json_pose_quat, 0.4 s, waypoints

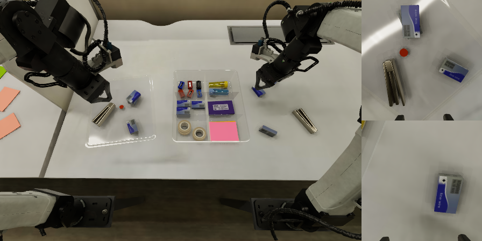R 412 -291 83, 5 10 -99, 52 -85 -6, 58. L 306 229 165, 15 -12 -98, -60 -80 1, 33. Camera 51 1 548, 42 1 -91, 1 -100 -1
{"right": {"position": [0.412, -0.291, 0.083], "rotation": [0.041, -0.961, -0.270, -0.038], "gripper": 0.058}, "left": {"position": [0.306, 0.229, 0.165], "rotation": [0.035, 0.943, -0.317, 0.092], "gripper": 0.033}}

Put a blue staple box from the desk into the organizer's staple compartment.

{"right": {"position": [0.421, -0.316, 0.069], "rotation": [0.016, -0.974, -0.218, -0.053]}, "left": {"gripper": 0.032}}
